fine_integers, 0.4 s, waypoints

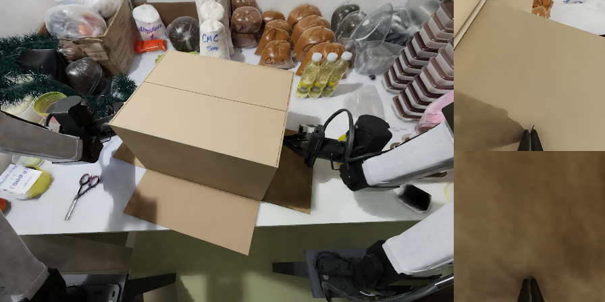R 321 -192 120, 39 92 -7, -43 11 -90, 0. L 458 177 108, 43 -90 -10, 30 4 95, 0. Camera 45 -21 542, 51 -4 -86, -8 -100 -1
32126,-19185,12030,-14992,6754,407,0,45790,17667,10810,15554,6026,1213,0

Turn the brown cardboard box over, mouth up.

34334,-18820,11714,-15036,6114,1113,0,40186,16318,11007,15497,5438,-1072,0
